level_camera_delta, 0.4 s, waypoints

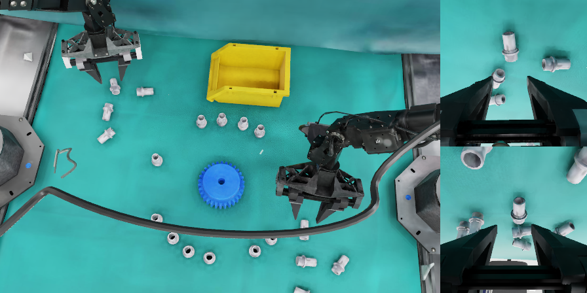R 181 745 141, -10 88 -47, 99 3 -15, 38. L -229 729 441, -3 98 -17, 98 6 20, 38. Camera 801, 1 93 36, 100 -1 0

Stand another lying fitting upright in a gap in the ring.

R505509497499500497501 L489524524496486492500
